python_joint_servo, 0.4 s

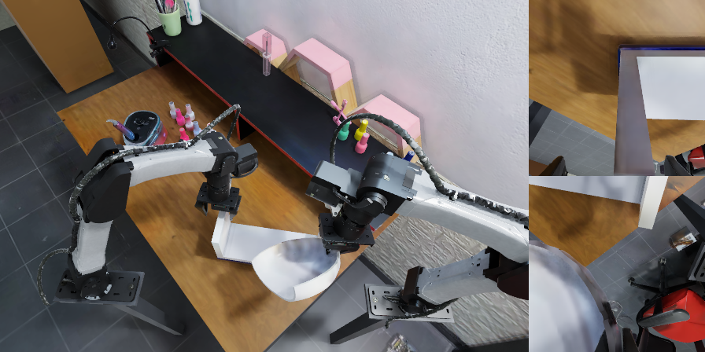R joints 67 79 80 -87 -13 64, 57 -170 320, -18 15 -97, 5 -99 -16, 10. L joints -53 120 93 -74 6 -46, 198 107 171, -20 8 -98, -12 -99 -6, 70. Camera -174 -31 965, 54 2 -84, 5 -100 1
right.servo_j([1.170, 1.384, 1.399, -1.510, -0.222, 1.120])
right.gripper.move(0.010)
left.servo_j([-0.923, 2.092, 1.630, -1.296, 0.111, -0.802])
left.gripper.move(0.070)

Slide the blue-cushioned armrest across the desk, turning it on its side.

right.servo_j([1.170, 1.385, 1.400, -1.510, -0.222, 1.120])
right.gripper.move(0.000)
left.servo_j([-0.928, 2.062, 1.553, -1.184, 0.117, -0.814])
